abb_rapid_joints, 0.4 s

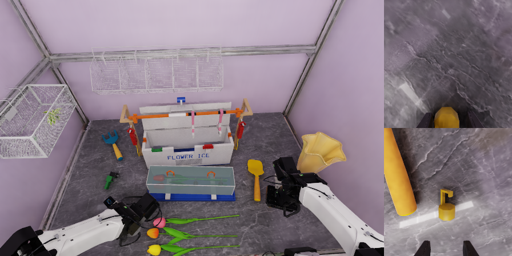R joints 2 69 41 -54 3 19, 205 -310 65, 15 -5 -99, -32 -95 0, 35. L joints -40 75 29 -41 -28 -88, 184 248 15, 33 33 -88, 73 -68 2, 36. Camera -62 11 809, 67 -3 -74, -5 -100 -1
T_ROB_R: MoveAbsJ [1.6,68.7,41.4,-54.1,3.2,19.1], vmax, fine, tool0;
T_ROB_R: g_MoveTo 35.2;
T_ROB_L: MoveAbsJ [-40.1,75.3,29.0,-40.7,-28.2,-87.6], vmax, fine, tool0;
T_ROB_L: g_MoveTo 36.1;

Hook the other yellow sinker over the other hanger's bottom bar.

T_ROB_R: MoveAbsJ [1.6,68.9,41.3,-54.1,3.2,19.1], vmax, fine, tool0;
T_ROB_R: g_MoveTo 36.4;
T_ROB_L: MoveAbsJ [-40.1,75.3,29.0,-40.7,-28.2,-87.5], vmax, fine, tool0;
T_ROB_L: g_MoveTo 31.4;
